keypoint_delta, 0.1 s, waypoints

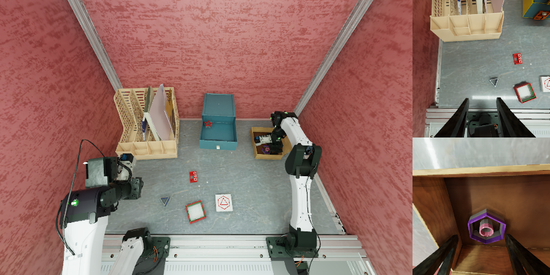R 393 764 528, 1 100 -6, 5 6 100, 78. L -263 565 224, 0 86 51, 100 0 1, 48. Camera 799, 1 78 63, 100 -1 0

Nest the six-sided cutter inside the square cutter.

R496497503501506520497494511 L499500501507500498498500500
